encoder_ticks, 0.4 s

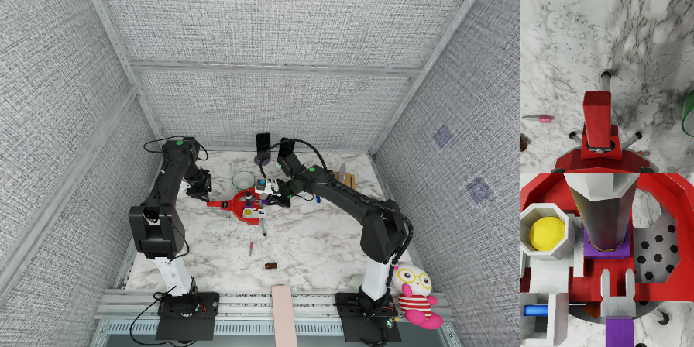R joints 36 112 94 -47 -28 -47, 333 31 150, 4 60 -80, 100 -3 2, 14. L joints 1 106 102 -87 15 -87, 338 263 186, -2 -25 -97, 100 -5 0, 42. Camera -100 82 882, 62 -2 -79, 0 -100 2
2456,3320,3117,1517,1728,1517,14,2054,3259,3212,1056,2217,1059,42

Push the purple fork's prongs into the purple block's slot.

2460,3317,3105,1513,1741,1530,0,2054,3259,3213,1056,2217,1059,42
